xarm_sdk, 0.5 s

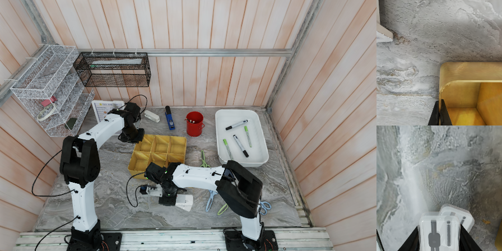R 159 31 35, -1 18 -98, 100 -8 -3, 46. L 437 196 74, 19 -3 -98, -10 -99 1, 3. Camera -124 -59 878, 64 -1 -77, -1 -100 0
right.set_servo_cartesian([158.9, 31.2, 35.3, -178.5, -10.1, 85.1])
right.set_gripper_position(418)
left.set_servo_cartesian([437.3, 196.2, 73.5, 179.6, -10.9, -5.7])
left.set_gripper_position(26)

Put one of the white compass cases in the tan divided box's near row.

right.set_servo_cartesian([161.7, 32.9, 40.5, -179.0, -10.6, 85.2])
right.set_gripper_position(291)
left.set_servo_cartesian([438.4, 199.4, 71.5, 179.4, -10.8, -5.2])
left.set_gripper_position(0)
